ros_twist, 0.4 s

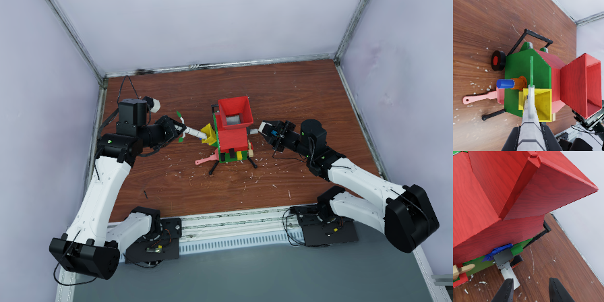R 269 -112 183, 70 66 -27, 68 -50 54, 29. L 244 163 258, 51 -58 -63, 4 -72 70, 16. Camera -199 45 936, 46 -2 -89, -9 -100 -2

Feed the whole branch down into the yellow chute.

right_twist: {linear: {x: 0.000, y: 0.000, z: 0.000}, angular: {x: 0.00, y: 0.00, z: 0.00}}
right_gripper: {position: 0.029}
left_twist: {linear: {x: 0.000, y: -0.013, z: -0.015}, angular: {x: 0.00, y: 0.01, z: -0.01}}
left_gripper: {position: 0.000}
